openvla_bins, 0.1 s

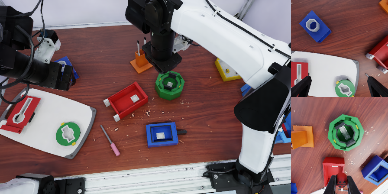R 49 -92 539, 6 33 94, 60 74 -30, 17. L -267 -56 507, 3 7 100, 99 16 -5, 95. Camera 617, 0 -44 -90

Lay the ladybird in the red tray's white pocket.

114 140 138 128 127 128 33 128 128 128 128 128 128 255
